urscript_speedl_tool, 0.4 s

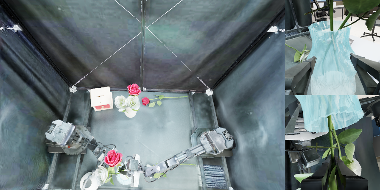R -104 899 -14, -92 38 -3, -6 -22 -97, 2. L -120 1004 -6, 80 2 -61, -61 1 -80, 61. Camera 1149, 2 90 44, 100 -2 0

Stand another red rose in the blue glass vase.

speedl(in_tool([0.017, -0.004, 0.007, -0.02, 0.03, 0.04]), a=5) # right
rq_move(255) # right
speedl(in_tool([0.000, 0.000, 0.000, 0.00, 0.00, 0.00]), a=5) # left
rq_move(0) # left
